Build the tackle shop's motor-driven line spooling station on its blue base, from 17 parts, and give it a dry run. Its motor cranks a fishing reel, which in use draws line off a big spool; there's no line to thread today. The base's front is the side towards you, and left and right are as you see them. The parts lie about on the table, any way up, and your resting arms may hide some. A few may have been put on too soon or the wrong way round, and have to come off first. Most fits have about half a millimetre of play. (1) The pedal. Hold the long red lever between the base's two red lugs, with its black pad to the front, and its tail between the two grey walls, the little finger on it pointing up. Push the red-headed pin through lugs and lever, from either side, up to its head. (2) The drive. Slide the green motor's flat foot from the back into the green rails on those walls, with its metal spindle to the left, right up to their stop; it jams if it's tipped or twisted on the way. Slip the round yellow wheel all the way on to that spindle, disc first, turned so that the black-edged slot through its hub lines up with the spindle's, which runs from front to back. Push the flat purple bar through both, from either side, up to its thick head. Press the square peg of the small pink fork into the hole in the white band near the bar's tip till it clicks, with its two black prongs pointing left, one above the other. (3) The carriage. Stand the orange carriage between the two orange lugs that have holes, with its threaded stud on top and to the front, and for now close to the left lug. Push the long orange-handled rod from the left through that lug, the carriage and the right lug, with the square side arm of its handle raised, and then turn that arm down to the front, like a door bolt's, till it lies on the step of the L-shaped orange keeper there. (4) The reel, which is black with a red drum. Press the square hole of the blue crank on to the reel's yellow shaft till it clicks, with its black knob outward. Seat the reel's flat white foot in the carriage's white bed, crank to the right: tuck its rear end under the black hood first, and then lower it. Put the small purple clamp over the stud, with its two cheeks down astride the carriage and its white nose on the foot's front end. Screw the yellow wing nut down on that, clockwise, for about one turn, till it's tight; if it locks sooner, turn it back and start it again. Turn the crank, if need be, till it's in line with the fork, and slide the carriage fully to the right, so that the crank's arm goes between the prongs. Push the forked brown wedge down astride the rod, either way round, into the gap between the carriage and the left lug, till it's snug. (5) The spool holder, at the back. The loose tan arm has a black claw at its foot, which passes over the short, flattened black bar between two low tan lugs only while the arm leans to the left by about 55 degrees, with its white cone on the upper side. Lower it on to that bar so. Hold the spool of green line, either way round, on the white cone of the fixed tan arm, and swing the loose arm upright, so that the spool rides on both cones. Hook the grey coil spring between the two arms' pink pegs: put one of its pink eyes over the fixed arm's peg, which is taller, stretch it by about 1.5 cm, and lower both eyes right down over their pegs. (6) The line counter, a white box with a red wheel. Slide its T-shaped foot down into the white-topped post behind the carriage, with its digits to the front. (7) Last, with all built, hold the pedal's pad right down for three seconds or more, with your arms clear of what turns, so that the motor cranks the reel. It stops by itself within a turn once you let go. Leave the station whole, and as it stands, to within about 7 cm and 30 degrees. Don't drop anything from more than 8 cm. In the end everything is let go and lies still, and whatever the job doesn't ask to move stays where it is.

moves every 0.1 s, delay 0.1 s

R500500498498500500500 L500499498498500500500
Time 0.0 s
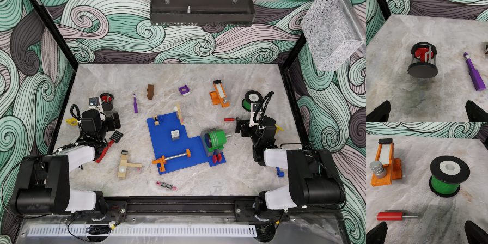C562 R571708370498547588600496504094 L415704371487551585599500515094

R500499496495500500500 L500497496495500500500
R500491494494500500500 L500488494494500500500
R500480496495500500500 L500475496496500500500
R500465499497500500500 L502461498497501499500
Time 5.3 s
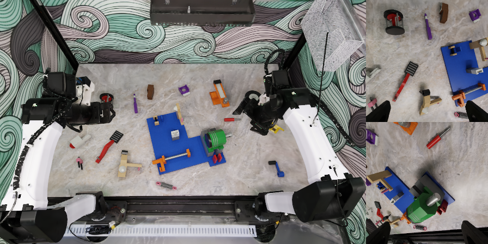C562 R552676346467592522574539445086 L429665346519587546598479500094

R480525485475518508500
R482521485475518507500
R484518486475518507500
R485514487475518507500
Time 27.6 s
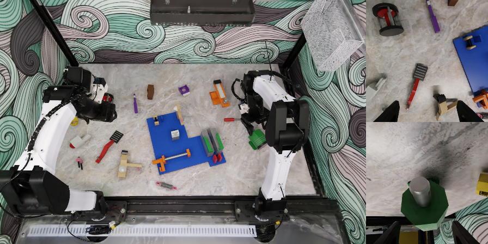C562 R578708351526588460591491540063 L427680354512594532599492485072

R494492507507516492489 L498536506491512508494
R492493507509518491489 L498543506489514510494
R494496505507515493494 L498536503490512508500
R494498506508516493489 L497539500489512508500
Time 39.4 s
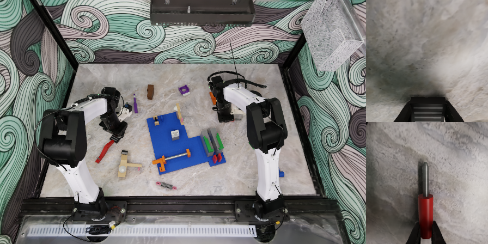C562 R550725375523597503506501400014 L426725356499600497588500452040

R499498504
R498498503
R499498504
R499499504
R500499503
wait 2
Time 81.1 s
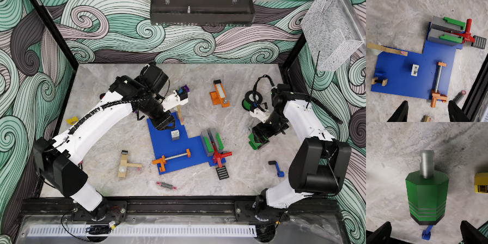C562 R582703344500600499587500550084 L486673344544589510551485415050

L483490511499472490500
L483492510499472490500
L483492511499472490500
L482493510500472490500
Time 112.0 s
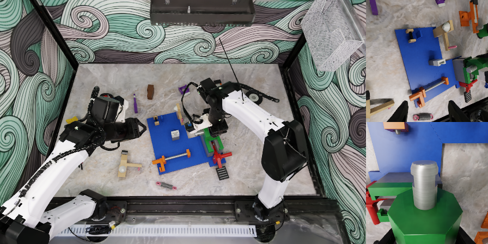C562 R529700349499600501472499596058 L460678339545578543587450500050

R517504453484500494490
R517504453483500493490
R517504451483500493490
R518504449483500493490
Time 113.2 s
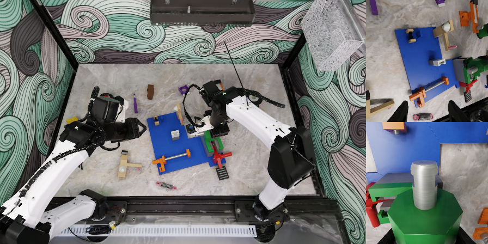C562 R529699348496600507473492596058 L460678339545578543587450500050

R523505433477499491490
R500500500500500500490
R500500500500500500490
R501500497
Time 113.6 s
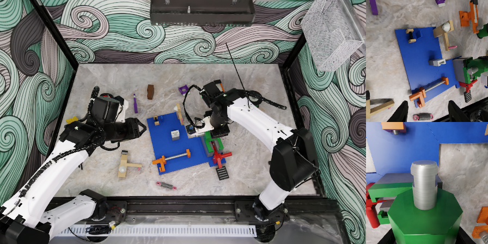C562 R529699348496600509473490596058 L460678339545578543587450500050

R500500495
R500500495
R500500494
R500500494
R500500497
R501500500
R500501502
R499500504
R499500503
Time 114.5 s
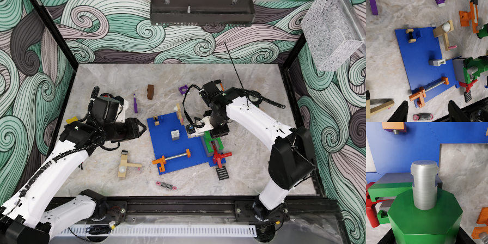C562 R529699348496600508472492596058 L460678339545578543587450500050

R499500503
R499500502
R499500502
R499500502
R499500502
R499500502
R499500502
R499500502
R499500502
R500500499498500500490
R501501496496500499490
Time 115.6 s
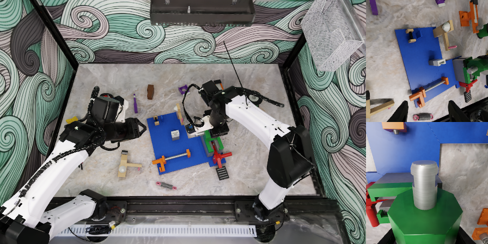C562 R529699348497600506472493596058 L460678339545578543587450500050

R502501493494500498490
R503502490493500497490
R505502487491500497490
R506502483490500497490
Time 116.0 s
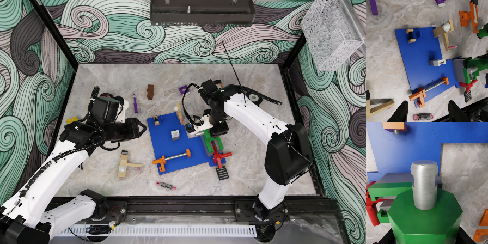C562 R529700349498600503472496596058 L460678339545578543587450500050

R507502480489500496490
R508502477488500496490
R509502474487500495490
R509502471487500495490
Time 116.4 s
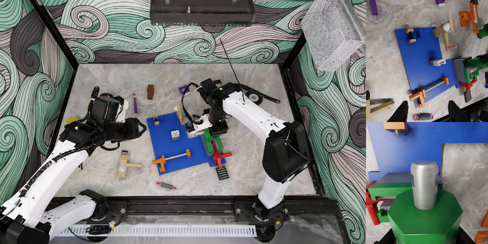C562 R529700349498600501472498596058 L460678339545578543587450500050

R510502469487500495490
R511503466487500495490
R513503463486500495490
R513503462486500495490
R514503459485500494490
R515503456485500494490
R516503454484500494490
R517504452484500494490
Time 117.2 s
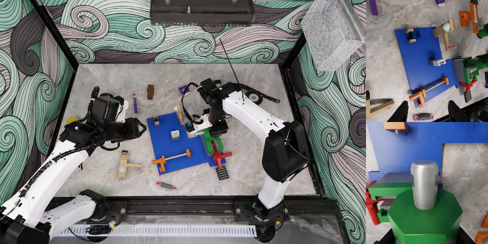C562 R529700349498600501472498596058 L460678339545578543587450500050

R516504453483500494490
R517504451484500493490
R517504448483500493490
R517504448483500493490
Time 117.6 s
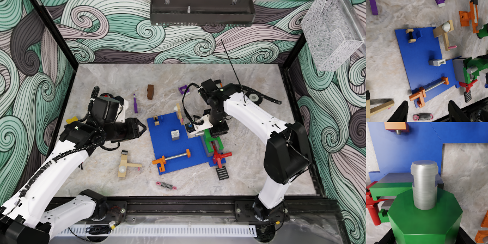C562 R529700348498600503472497596058 L460678339545578543587450500050

R518504446482500493490
R519504443481499492490
R519505443481499492490
R520505440480499492490
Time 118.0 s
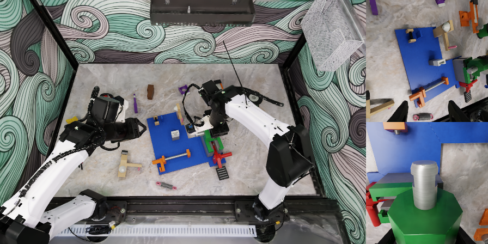C562 R529699348497600505473494596058 L460678339545578543587450500050

R521505438479499492490
R500500500500500500490
R500500500500500500490
R501500496
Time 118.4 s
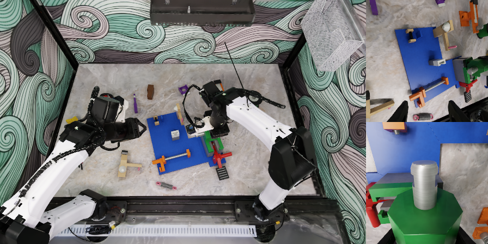C562 R529699348496600507472492596058 L460678339545578543587450500050

R500500495
R500500495
R502501492496500499490
R503502489493500497490
R504502488491500497490
R505502484488500496490
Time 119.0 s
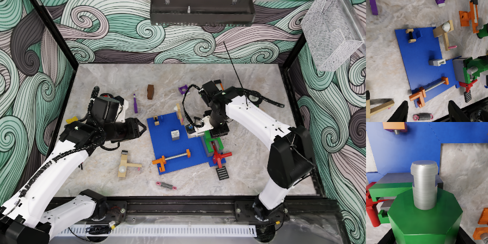C562 R529700348497600505472494596058 L460678339545578543587450500050

R507503481487500496490
R508503479486500495490
R509502475486500496490
R510502472487500496490
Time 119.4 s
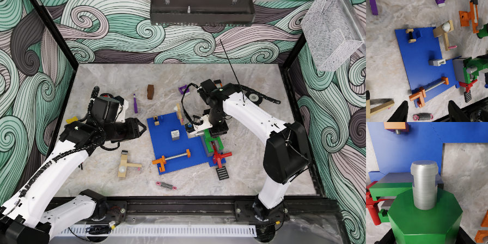C562 R529700348499600502472498596058 L460678339545578543587450500050

R511502469487499496490
R511502466487499495490
R512502463486499495490
R514503462485500495490
R515503459485500495490
R515503457484500494490
R516503455483500494490
R517503453482500494490
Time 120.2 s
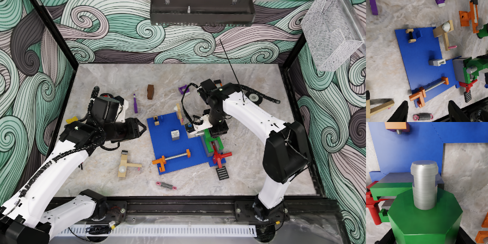C562 R529700348499600501472499596058 L460678339545578543587450500050

R518503450482500493490
R519503447481500493490
R519503448481500493490
R519503448481500492490
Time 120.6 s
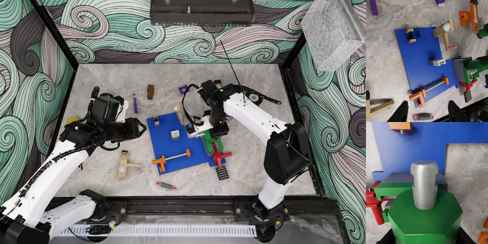C562 R530700347498600501472499596058 L460678339545578543587450500050

R520503445479500492490
R521503442479499491490
R522503440478499491490
R524503437477499490490
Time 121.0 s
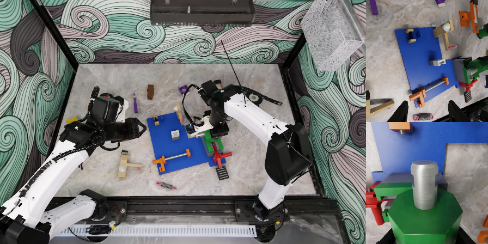C562 R530700347498600502472498596058 L460678339545578543587450500050

R524503437476500490490
R524503435475500490490
R525504432475500490490
R525504432475500490490
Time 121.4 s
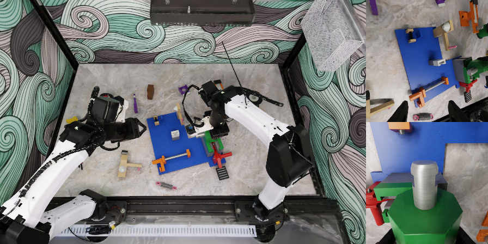C562 R530700347498600504472496596058 L460678339545578543587450500050

R525504432474499490490
R526504430473499490490
R526504430473499490490
R526504430473500489490
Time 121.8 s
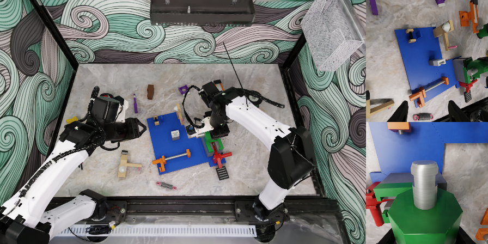C562 R530700347497600506472494596058 L460678339545578543587450500050

R526504430472500489490
R526504430472499489490
R526504430472499489490
R526504430472499489490
R526504430472499489490
R526504430472499489490
R526504430472499489490
R526504430472499489490
R526504430472499489490
R526504430472499489490
R526504430472499489490
R500500500500500500490
hold
R501500497
R501500495
R503501491494500498490
R505502488491500497490
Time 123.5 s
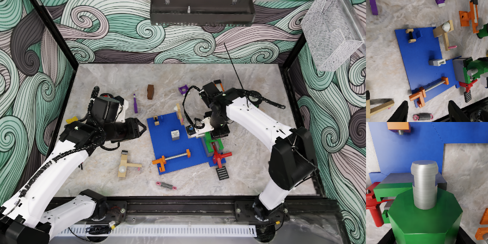C562 R530699347497600506472493596058 L460678339545578543587450500050

R507503484487500496490
R508503479484500496490
R509503479486500496490
R510502474487500496490
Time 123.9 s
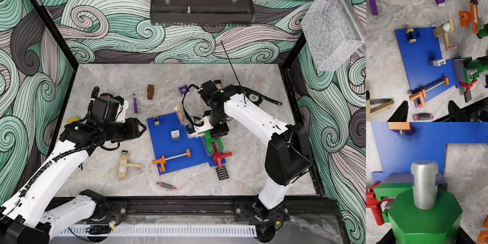C562 R529700347498600501472498596058 L460678339545578543587450500050

R511502470487499495490
R512502466487499495490
R513502462486499495490
R514503462485500494490
R515503458485500494490
R516503455484500494490
R518503452483500493490
R519503449481500493490
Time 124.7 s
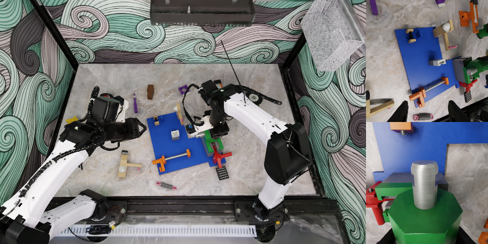C562 R530700347498600500472499596058 L460678339545578543587450500050

R519503448481500492490
R521503444480500492490
R522502441478500491490
R524502437477499491490
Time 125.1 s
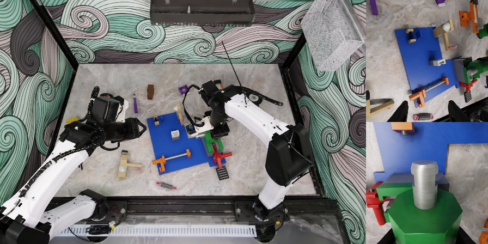C562 R530700346497600501472498596058 L460678339545578543587450500050

R525502434475499490490
R526502431474499489490
R526502431473500489490
R526503432473500489490
